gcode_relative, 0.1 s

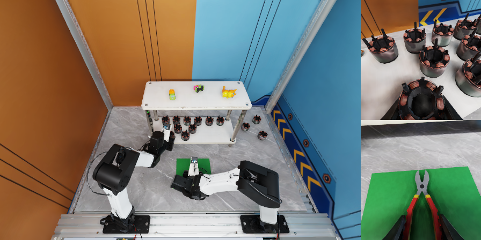R 235 1 24, 75 -6 -65, -8 -100 1, 46. L 427 126 81, 83 -35 -44, -39 -92 0, 50. Camera -133 65 874, 66 0 -76, 0 -100 0

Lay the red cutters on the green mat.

T1 G91 G1 X0.4 Y0.2 Z-2.9 A0.0 B0.4 C0.0 S45.3
T2 G91 G1 X0.4 Y-0.4 Z1.0 A-0.1 B-0.2 C0.0 S8.6
